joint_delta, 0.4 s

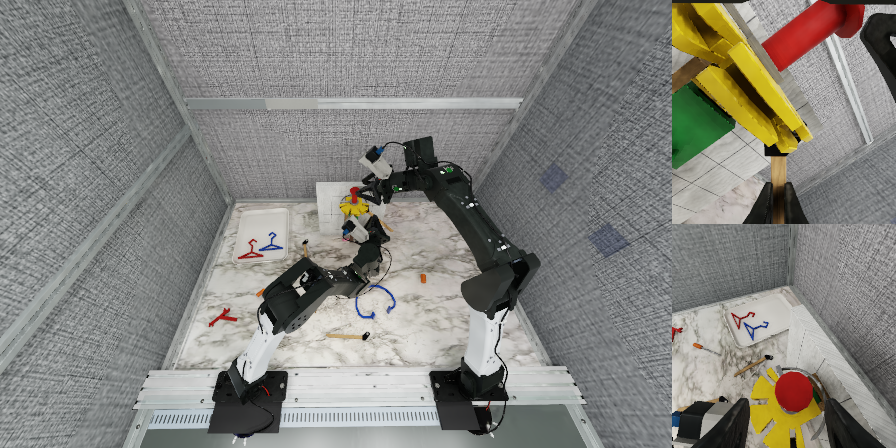R joints 20 119 131 -50 -39 -27, 466 -15 341, 36 80 -48, 92 -40 3, 55. L joints -50 128 73 66 -41 -48, 447 -64 218, 97 -15 17, -23 -53 82, 9. Camera -57 67 796, 64 0 -77, 0 -100 0

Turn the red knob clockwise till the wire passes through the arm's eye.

R513547523514513517501 L500500500500500500491
